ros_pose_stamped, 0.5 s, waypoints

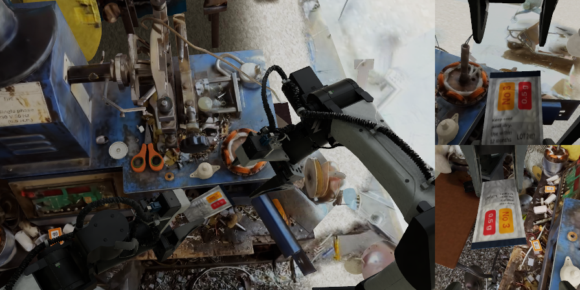R 224 -60 200, -35 76 -55, 92 39 -4, 67. L 166 43 181, 45 -83 -34, -87 -49 4, 42. Camera -10 6 904, 39 -2 -92, -3 -100 1
right_pose: {position: {x: 0.2242, y: -0.0599, z: 0.1998}, orientation: {x: -0.495, y: -0.727, z: -0.246, w: 0.406}}
right_gripper: {position: 0.0666}
left_pose: {position: {x: 0.1662, y: 0.0429, z: 0.1810}, orientation: {x: 0.712, y: -0.405, z: 0.486, w: 0.305}}
left_gripper: {position: 0.0419}

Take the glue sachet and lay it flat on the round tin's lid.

right_pose: {position: {x: 0.2145, y: -0.0560, z: 0.2101}, orientation: {x: -0.495, y: -0.711, z: -0.248, w: 0.433}}
right_gripper: {position: 0.0664}
left_pose: {position: {x: 0.1662, y: 0.0429, z: 0.1811}, orientation: {x: 0.712, y: -0.405, z: 0.486, w: 0.305}}
left_gripper: {position: 0.0393}
